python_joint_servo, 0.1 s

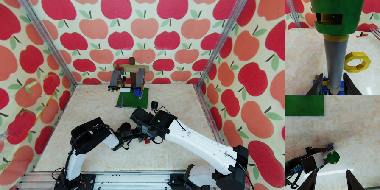R joints 55 82 80 -72 27 57, 227 -109 216, 52 -7 -85, -11 -99 2, 52. L joints -49 125 43 71 27 6, 258 -109 58, 23 -96 -17, -97 -23 -2, 36. Camera -59 -56 798, 65 0 -76, 0 -100 0
right.servo_j([0.968, 1.429, 1.393, -1.260, 0.479, 0.997])
right.gripper.move(0.052)
left.servo_j([-0.863, 2.187, 0.754, 1.232, 0.476, 0.098])
left.gripper.move(0.036)

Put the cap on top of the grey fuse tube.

right.gripper.move(0.054)
left.servo_j([-0.877, 2.131, 0.740, 1.178, 0.448, 0.083])
